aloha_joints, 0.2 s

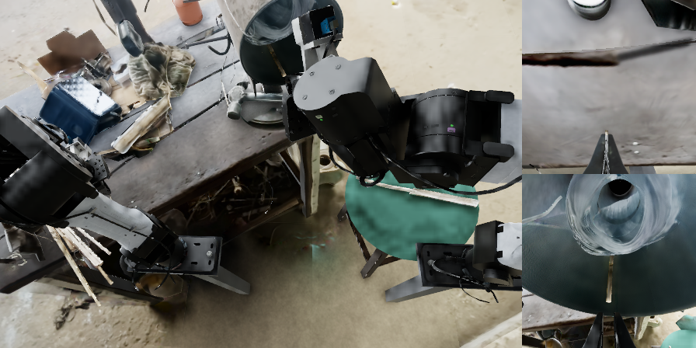R joints 77 75 72 -26 43 31, 195 27 336, 81 48 -35, 45 -88 -18, 12. L joints 54 88 48 -50 0 21, 142 502 37, 0 0 -100, 53 -85 0, 2. Camera -122 -3 708, 41 17 -90, 7 -99 -15
[0.936, 1.537, 0.846, -0.879, 0.002, 0.375, 0.02, 1.344, 1.301, 1.253, -0.447, 0.747, 0.536, 0.12]

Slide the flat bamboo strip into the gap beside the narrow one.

[0.936, 1.535, 0.861, -0.900, 0.004, 0.377, 0.02, 1.354, 1.304, 1.246, -0.444, 0.752, 0.534, 0.13]
